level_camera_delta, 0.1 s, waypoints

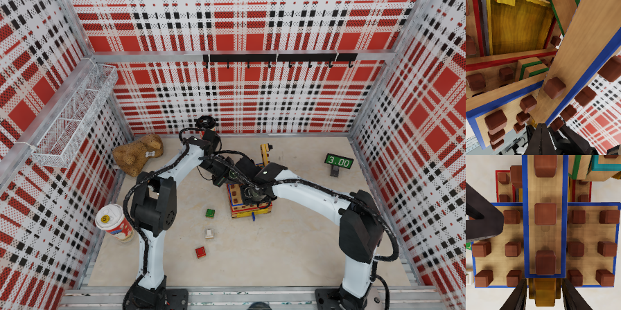R 69 765 436, -6 94 34, 98 0 17, 36. L 19 749 493, 75 65 -14, 64 -65 41, 0. Camera 899, 0 77 64, 100 1 0

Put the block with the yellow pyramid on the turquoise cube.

R500500500500500499501 L502511502502500499500
